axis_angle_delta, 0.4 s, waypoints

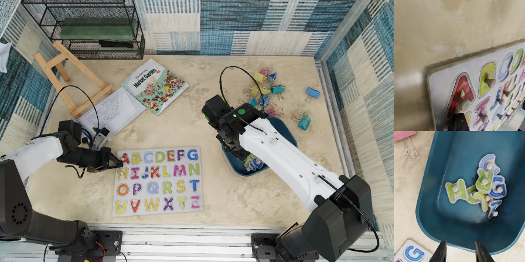R 286 -160 123, 17 -22 -96, -72 -69 3, 28. L 249 244 18, 3 -64 -77, 6 -76 64, 0. Camera 47 -41 791, 40 2 -92, 2 -100 -1

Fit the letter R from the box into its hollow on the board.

right position: 1.1 -6.1 -1.8; rotation: 0.01 0.08 -1.00 33.1; gripper: 2.8
left position: -0.6 0.7 -1.3; rotation: 0.88 0.48 -0.01 4.0
